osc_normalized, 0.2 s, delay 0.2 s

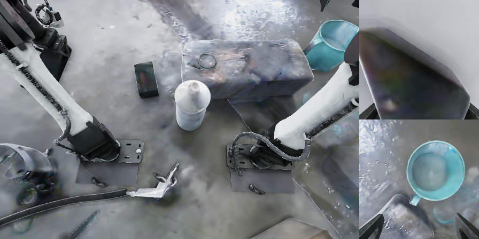R 362 -410 200, 18 -27 -94, -59 -80 12, 94. L 356 496 19, 0 -3 -100, -17 -98 3, 87. Camera -78 4 547, 33 3 -94, 4 -100 -1

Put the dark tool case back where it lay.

[0.000, 0.000, 0.000, 0.000, 0.000, 0.000, -1.00, 0.000, 0.000, 0.000, 0.000, 0.000, 0.000, -0.34]
